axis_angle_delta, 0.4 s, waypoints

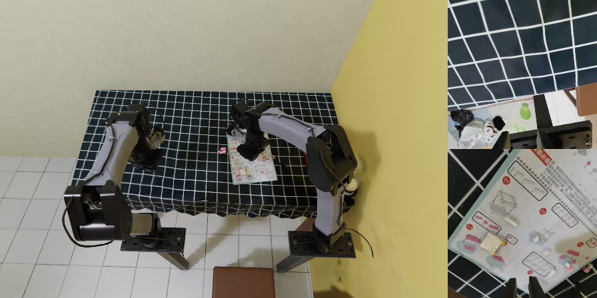R 289 -49 74, 2 1 -100, 76 -65 1, 12. L 201 292 137, -1 0 -100, -25 -97 0, 25. Camera -174 30 879, 52 2 -85, 3 -100 -1

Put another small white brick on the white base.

right position: 1.0 -2.9 -1.7; rotation: -0.03 0.04 -1.00 28.4; gripper: 1.3
left position: 0.0 0.0 0.0; gripper: 2.6
